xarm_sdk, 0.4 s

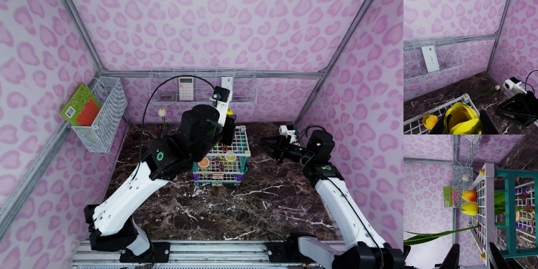R 323 -171 340, 49 86 -13, -1 -14 -99, 29. L 293 -17 515, 82 -53 -23, -53 -84 7, 29. Camera -81 59 886, 63 1 -77, 0 -100 -1
right.set_servo_cartesian([322.5, -170.7, 340.0, -97.3, -3.5, -29.3])
right.set_gripper_position(267)
left.set_servo_cartesian([292.8, -17.2, 515.1, 161.8, -76.3, -14.5])
left.set_gripper_position(267)

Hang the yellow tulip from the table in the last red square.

right.set_servo_cartesian([322.5, -170.8, 340.1, -97.3, -3.6, -29.4])
right.set_gripper_position(271)
left.set_servo_cartesian([316.9, -30.8, 486.5, 162.5, -69.7, -15.3])
left.set_gripper_position(214)
